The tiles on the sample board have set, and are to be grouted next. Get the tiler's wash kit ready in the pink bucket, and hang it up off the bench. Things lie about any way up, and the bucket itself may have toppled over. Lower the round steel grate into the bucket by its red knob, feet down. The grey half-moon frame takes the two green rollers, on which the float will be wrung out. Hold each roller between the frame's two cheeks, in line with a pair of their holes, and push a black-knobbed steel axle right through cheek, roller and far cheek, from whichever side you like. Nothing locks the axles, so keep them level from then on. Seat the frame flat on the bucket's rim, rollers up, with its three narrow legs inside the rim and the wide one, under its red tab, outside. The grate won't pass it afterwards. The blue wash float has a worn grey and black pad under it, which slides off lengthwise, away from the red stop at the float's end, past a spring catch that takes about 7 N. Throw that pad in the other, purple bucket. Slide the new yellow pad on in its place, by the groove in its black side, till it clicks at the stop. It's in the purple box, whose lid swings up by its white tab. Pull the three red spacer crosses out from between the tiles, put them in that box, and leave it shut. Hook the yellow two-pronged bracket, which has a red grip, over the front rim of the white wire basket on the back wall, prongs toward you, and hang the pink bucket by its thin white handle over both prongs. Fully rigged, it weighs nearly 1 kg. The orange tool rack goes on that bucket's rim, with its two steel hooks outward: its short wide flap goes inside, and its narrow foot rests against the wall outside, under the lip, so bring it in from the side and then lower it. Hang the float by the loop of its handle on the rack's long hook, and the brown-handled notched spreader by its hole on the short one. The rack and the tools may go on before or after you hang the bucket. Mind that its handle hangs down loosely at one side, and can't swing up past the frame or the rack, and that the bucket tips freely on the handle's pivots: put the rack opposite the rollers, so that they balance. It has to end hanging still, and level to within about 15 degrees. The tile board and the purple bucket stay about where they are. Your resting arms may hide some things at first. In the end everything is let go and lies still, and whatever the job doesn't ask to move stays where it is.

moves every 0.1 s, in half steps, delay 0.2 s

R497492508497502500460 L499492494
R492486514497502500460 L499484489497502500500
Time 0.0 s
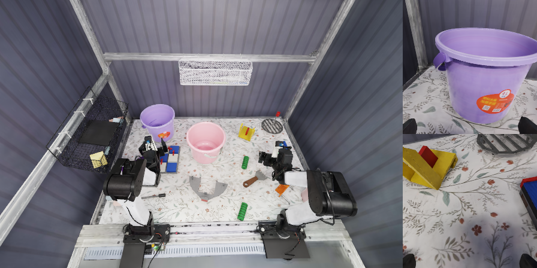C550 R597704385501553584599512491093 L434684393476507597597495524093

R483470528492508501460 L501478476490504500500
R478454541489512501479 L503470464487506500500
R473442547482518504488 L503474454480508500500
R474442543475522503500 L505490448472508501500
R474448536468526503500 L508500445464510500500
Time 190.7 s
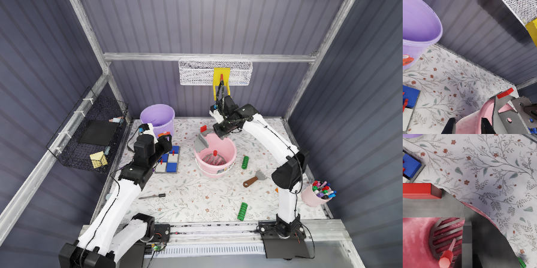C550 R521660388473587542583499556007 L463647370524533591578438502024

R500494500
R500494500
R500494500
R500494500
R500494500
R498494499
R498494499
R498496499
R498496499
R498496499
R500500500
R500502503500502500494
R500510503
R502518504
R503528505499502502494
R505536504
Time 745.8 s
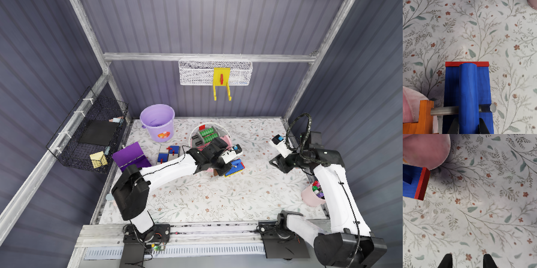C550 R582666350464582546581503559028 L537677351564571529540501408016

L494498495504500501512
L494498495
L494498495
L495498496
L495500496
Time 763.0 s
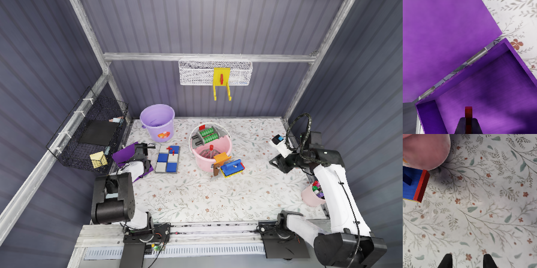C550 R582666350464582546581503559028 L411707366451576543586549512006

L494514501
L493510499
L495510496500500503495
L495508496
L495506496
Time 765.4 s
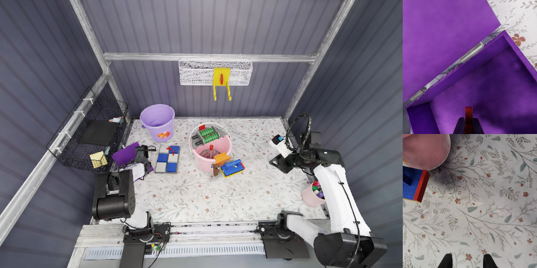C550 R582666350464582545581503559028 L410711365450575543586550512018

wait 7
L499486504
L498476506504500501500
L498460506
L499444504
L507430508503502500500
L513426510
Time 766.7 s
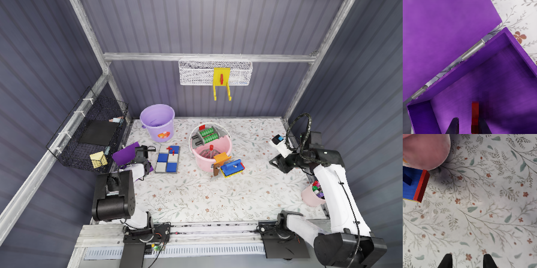C550 R582666350464582546581503559028 L410708365450575543586550513018

L540438514500506490510
L562452515499506482510
L585468518498508473506
L598480521497510468500
L598488521497508465500
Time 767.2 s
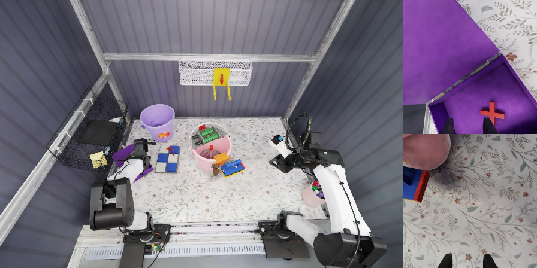C550 R582666350464582545581503559028 L414698369453575546587548512028

L601496521496508463500
L601498521496508463500
L601498521496508463500
L602494522498506463500
L604490523498506463500
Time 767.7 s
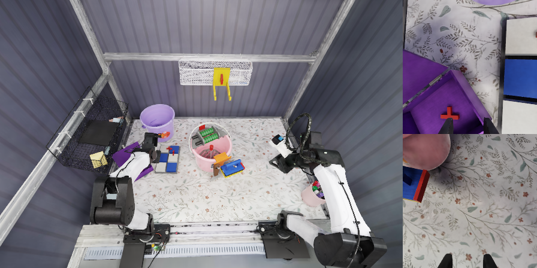C550 R582666350464582545581503559028 L433695375471582549595530505028

L596492520499506466500
L592492522499506466500
L587492522497506468500
L576492519497506472500
L566498519499506476500
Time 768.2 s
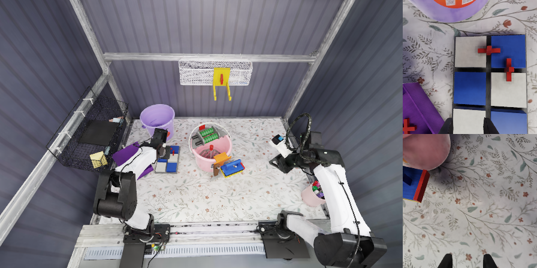C550 R582666350464582545581503559028 L448694380488585551599513502028

L556504519499504479500
L549506518499504482500
L540504524501504486500
L530500523504504488500
L526500523505502491500
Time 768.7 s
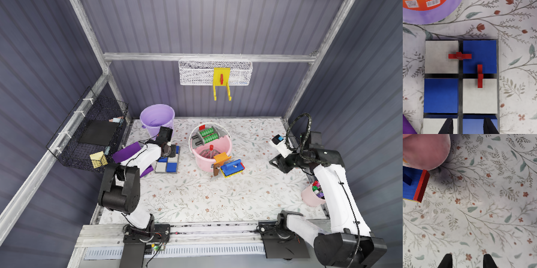C550 R582666350464582545581503559028 L455697382496587549600505500028

L522502520503502492500
L519504518502502494500
L518506516502502494500
L517500511501502493500
L515498507499502494500
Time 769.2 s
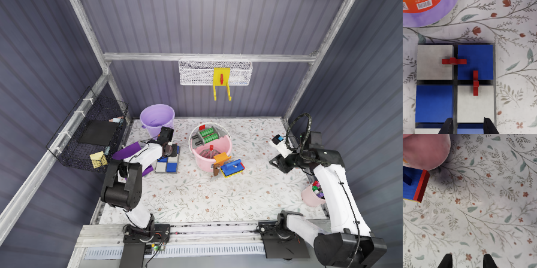C550 R582666350464582545581503559028 L456699384497587550600503500028

L515498504
L515498504
L515496504
L515496504
L515496504
L515496504
L515496504
L515496504
L512496501
L508498499
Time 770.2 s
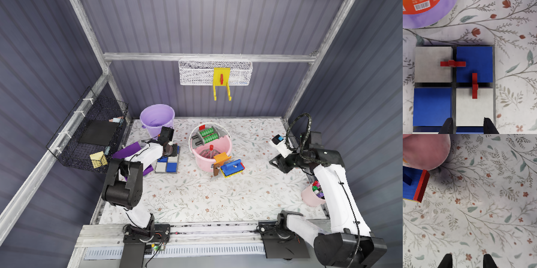C550 R582666350464582545581503559028 L457700385498586550600502500028

L505500497
L505500497
L504500498
L504500498
L504500498
L504500498
L504500498
L504500498
L502502497
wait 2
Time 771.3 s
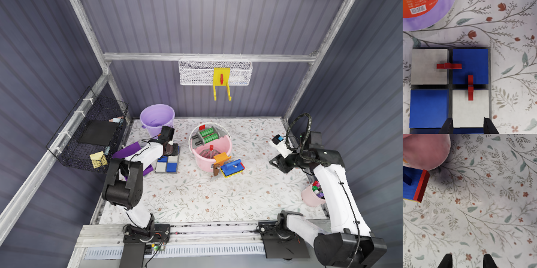C550 R582666350464582545581503559028 L458699385499586550600501499028

hold
L502508501
L501512506
L502526514
L503534525
L504538534
L503532535507500498500
L501518534510500497500
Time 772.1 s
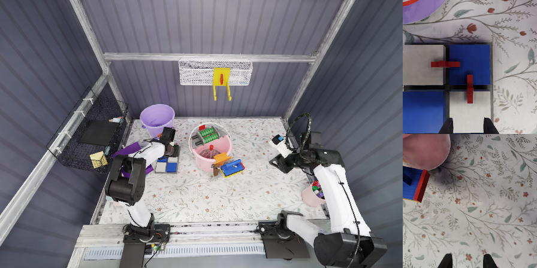C550 R582666350464582545581503559028 L458706386499589546600502499028

L500508533510500497500
L498506529510500497500
L497508526508500499500
L498504522508500499500
L497504520507500501500
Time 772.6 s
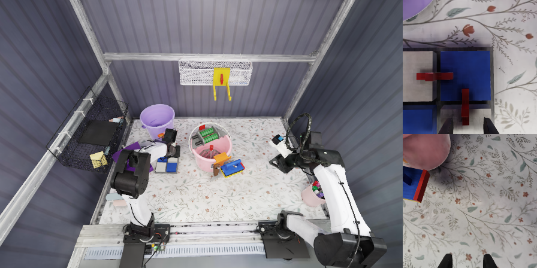C550 R582666350464582545581503559028 L459711390500588547600501499028

L494506521507500501500
L494508521
L494506518
L495502516506500499500
L495496516506500499500
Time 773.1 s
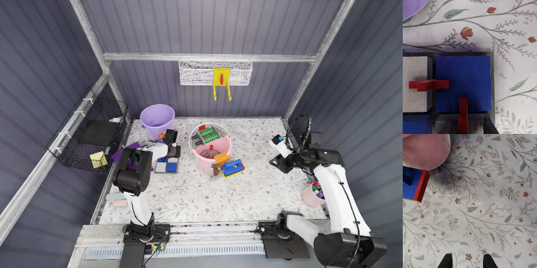C550 R582666350464582545581503559028 L460713391500588548600501499028

L495496513
L495496513
L493496512
L493496512
L493496512
L493496512
L493494512
L493494509
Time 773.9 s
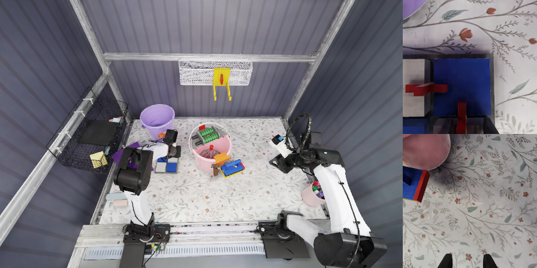C550 R582666350464582545581503559028 L460713392500588548600500499028

L494496508
L496498505
L496498505
L495498503
L495498503
L496498502
L496498502
L496498502
L495498503
L495498503
L496498502
L496498502
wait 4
L499498502502500501471
L499500502502500501471
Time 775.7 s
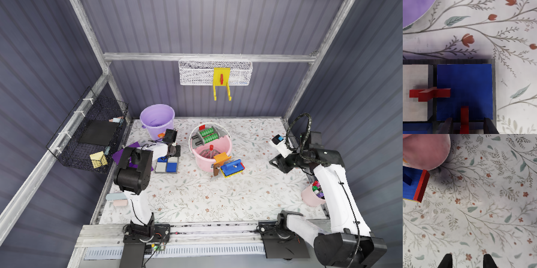C550 R582666350464582545581503559028 L459713393500587550600500499028

L500500500500500500490
L501500498500500500494
L500500500500500500494
L500500500500500500494
L500486500503500500494
L500470503
L500450500
L500430500
L488408493505498504494
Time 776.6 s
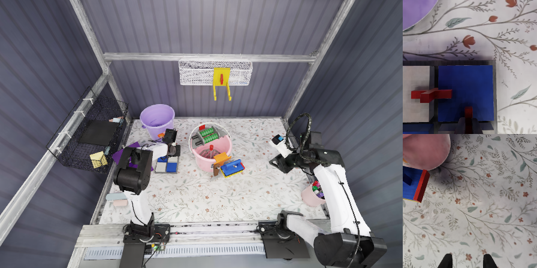C550 R582666350464582545581503559028 L459713393500587550600500499006

L475394486505498507494
L445398467504494518494
L420412447498490529494
L404446435493488535494
L402468433490488538494
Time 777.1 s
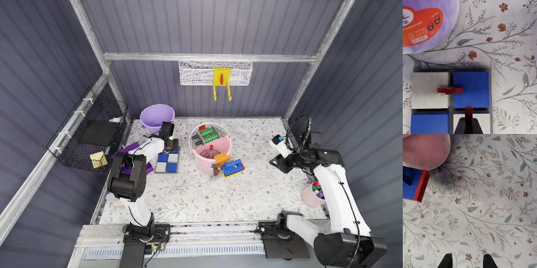C550 R582666350464582545581503559028 L454695392496585553600504500006

L405486433489488537494
L405504430489488537494
L405512433490488538494
L412512441494490536494
L415514449497490536494
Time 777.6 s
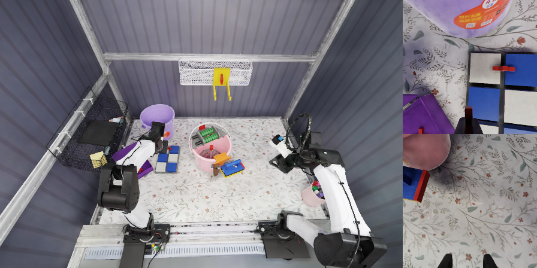C550 R582666350464582545581503559028 L439692384478584550597521506006

L416514455501490534494
L427512463504492531494
L432514467504492531494
L438514472505494529494
L455506480506494522494
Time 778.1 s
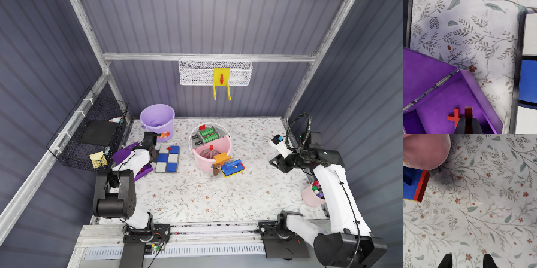C550 R582666350464582545581503559028 L424698374461581544592539510006

L465510486505496517494
L475512493506496515494
L481512492504496511494
L485520490503496510494
L488524493502496507494
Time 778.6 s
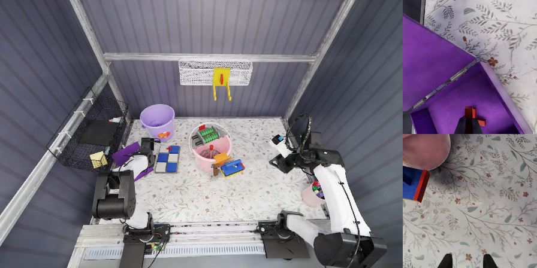C550 R582666350464582545581503559028 L417703371453577544587547511006

L490526490498496506494
L493526489498496506494
L492522491499496504494
L493522489499496504494
L493524489
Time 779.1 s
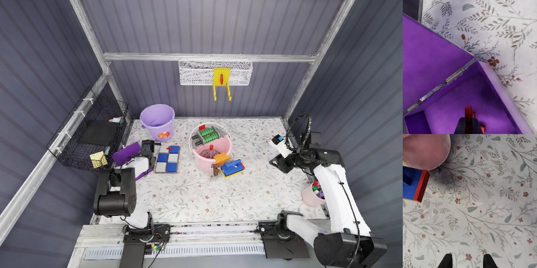C550 R582666350464582545581503559028 L417706371452576545587548511006

L493524489
L493520487
L494516485
L494514485496496505494
L493512487496496505494
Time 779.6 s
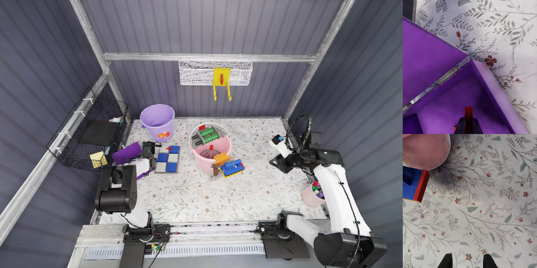C550 R582666350464582545581503559028 L417710371452576545587548511006

L494510485496496505494
L494508485
L494506485
L494506485
L494506485
L494506485
L494506485
L494506485
L494506485
L494506488
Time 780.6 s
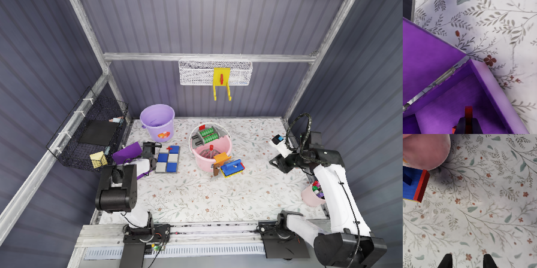C550 R582666350464582545581503559028 L417711371452576544587549512006

L496502492
L498500496
hold
hold
hold
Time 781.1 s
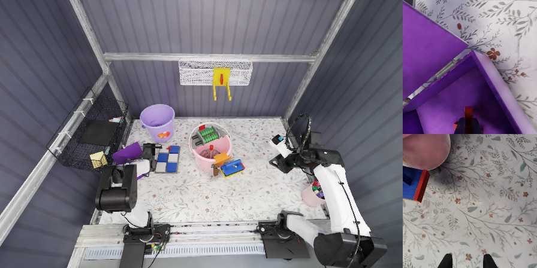C550 R582666350464582545581503559028 L416711370450575542586550512006

hold
L500498500501500498514
L500498500501500498513
L502498501501500498511
hold
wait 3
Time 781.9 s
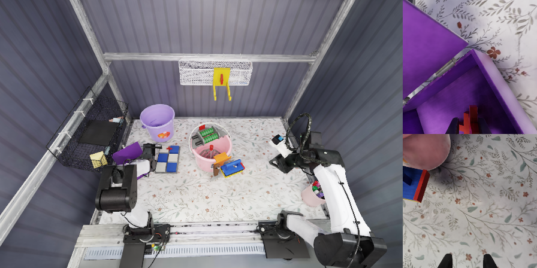C550 R582666350464582545581503559028 L416712369450575542586550512018

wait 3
L500486503503500500500
L501474506506500499500
L501460506
L499450504
L506442505
L511438506500502497500
L528446509503506490510
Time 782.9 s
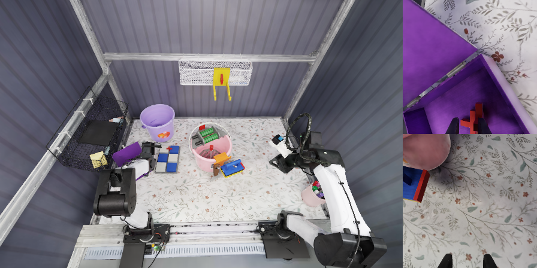C550 R582666350464582545581503559028 L416707370450574545585550513018

L543458513505510484510
L568472523511516473506
L587478535516518467500
L574482532515516471500
L577480538517516468500
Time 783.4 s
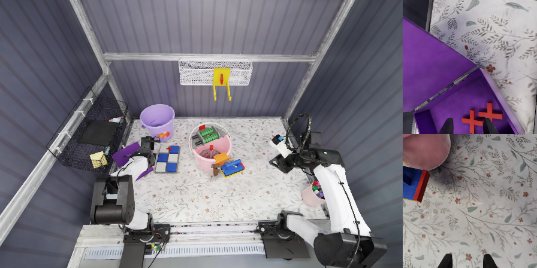C550 R582666350464582545581503559028 L421698373456575550589543513028

L584476543521518463500
L572474541521514470500
L579474545523516467500
L584474545524516466500
L589476549524518463500
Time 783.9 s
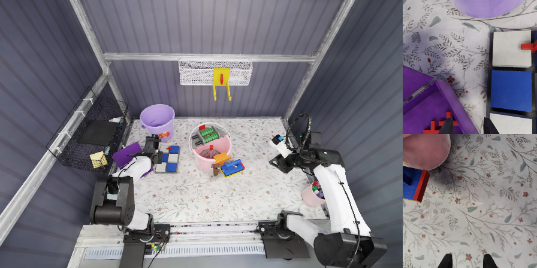C550 R582666350464582545581503559028 L434698377476577559597524508028

L585480547523518464500
L564486538518514474500
L553498536513512480500
L546506536510512485500
L538510530505510487500
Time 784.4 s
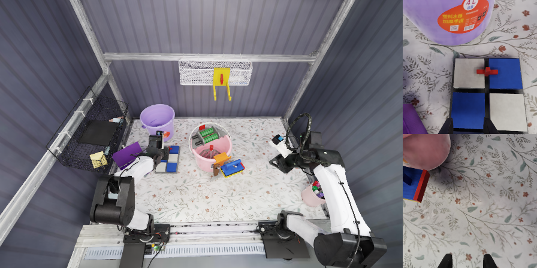C550 R582666350464582545581503559028 L445695383492572569600508504028

L529510531505508491500
L522504530506506492500
L518504532507506495500
L518498529507506495500
L515496530505504497500
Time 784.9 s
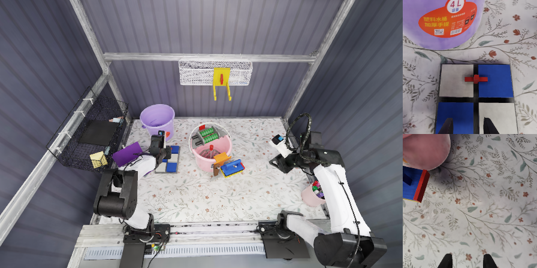C550 R582666350464582545581503559028 L448699387497571570600502502028

L513496528507504498500
L511498521504504498500
L510502513
L511500511
L511500511
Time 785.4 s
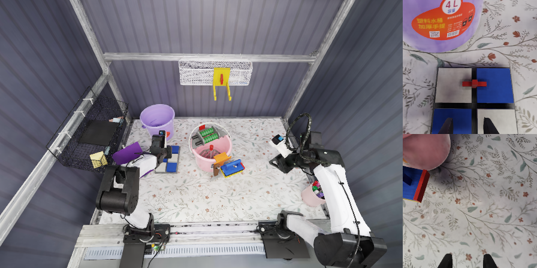C550 R582666350464582545581503559028 L449700389498571570600502501028

L510502510
L510502510
L511502509
L509504507
L509502507
L511502509
L511504509
L509504507
L509504507
L509504507
L509504507
L512508514
L512512517
L515518530
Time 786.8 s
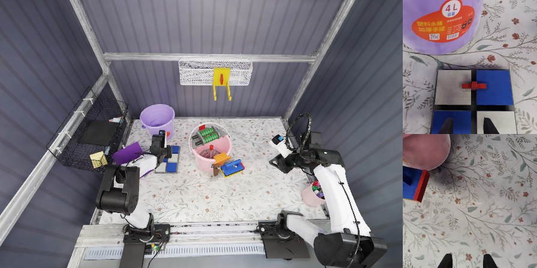C550 R582666350464582545581503559028 L449700389498570571600502501028

L516518541501502498500
L516518548
L514516547507500498500
L510508539507500498500
L508504535507500498500
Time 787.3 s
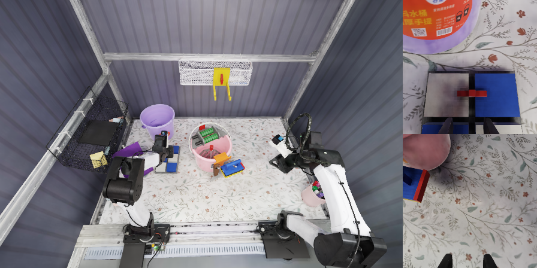C550 R582666350464582545581503559028 L450707393498573569600502501028

L507498533507500498500
L505498532506500499500
L503498525
L503500522
L501502521
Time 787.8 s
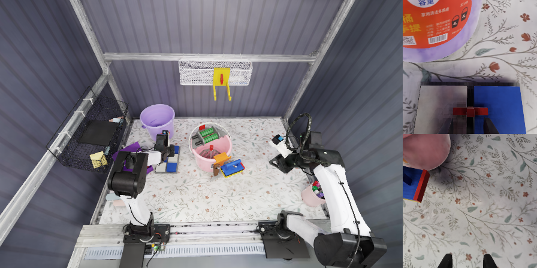C550 R582666350464582545581503559028 L450710398498572569600501501028

L501504521
L502502520
L504498518
L502494517
L502494514
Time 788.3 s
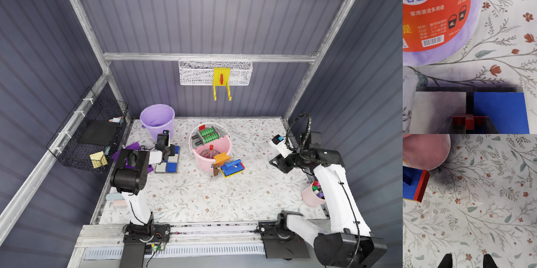C550 R582666350464582545581503559028 L450712399498572569600501501028

L500494513
L501494511
L501496511
L504496511
L503496510
L501494511
L501494511
L503494510
L503494510
L503494510
L501494511
L501494511
L501496508
L501500506
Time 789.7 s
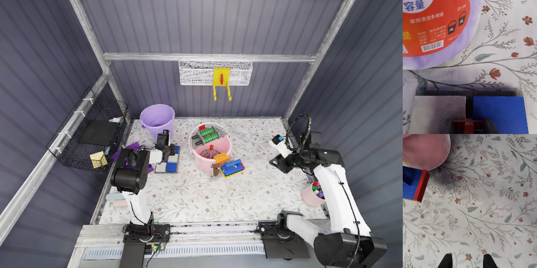C550 R582666350464582545581503559028 L451711401498571570600501501028

L502500504
L501500506
L502500504502500501471
L501500506503500500471
L501500506503500500490
L500502503500500500495
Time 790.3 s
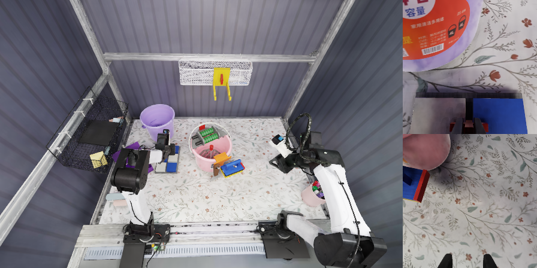C550 R582666350464582545581503559028 L451711401498571570600501502006

L502502501500500500495
L502504501500500500495
L500488503
L499472504503500500495
L499452502
L499432502
L493418492504496495495
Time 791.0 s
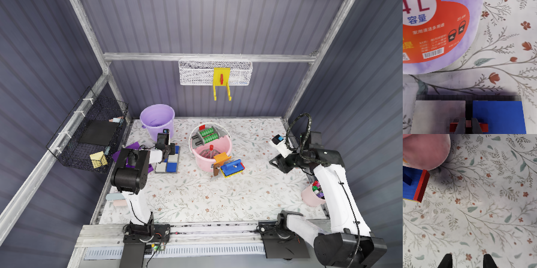C550 R582666350464582545581503559028 L451710401498571571600501502006

L488412483502490491495
L472436461497480485495
L458458444493470479495
L439482432490460480495
L429504422488456480495
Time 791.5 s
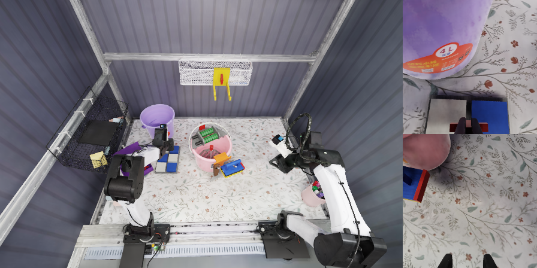C550 R582666350464582545581503559028 L449697400498569573600496506006

L450512438488466486495
L444514441487462490495
L437512441489458494495
L441510446491464495495
L433510440491458498495
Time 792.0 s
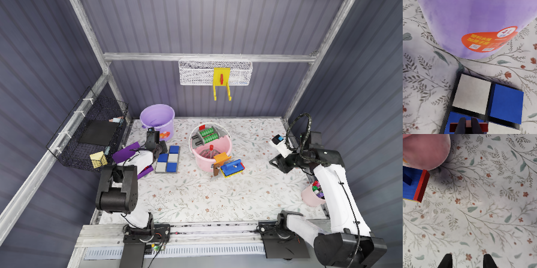C550 R582666350464582545581503559028 L439697389489573568594486531006

L430510437490456500495
L442510444492462501495
L436508439491458505495
L429510434489454507495
L439508442491462505495
